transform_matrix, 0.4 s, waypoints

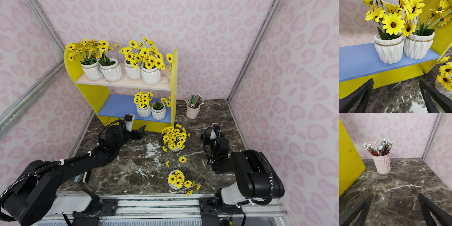R 374 -314 112, 97 -2 -25, -2 -100 -1, 94. L 387 131 175, 88 -38 -30, -40 -92 -1, 93. Camera -44 -56 799, 64 -1 -77, -1 -100 0
right matrix: 0.249 -0.025 0.968 0.374 -0.019 -1.000 -0.020 -0.314 0.968 -0.014 -0.249 0.112; gripper: 0.094
left matrix: 0.266 -0.401 0.877 0.387 -0.129 -0.916 -0.380 0.131 0.955 -0.012 -0.295 0.175; gripper: 0.093

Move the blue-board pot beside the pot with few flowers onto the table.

right matrix: 0.248 -0.025 0.968 0.374 -0.019 -1.000 -0.020 -0.314 0.969 -0.014 -0.248 0.112
left matrix: 0.255 -0.351 0.901 0.395 -0.095 -0.936 -0.338 0.140 0.962 0.001 -0.272 0.189; gripper: 0.094
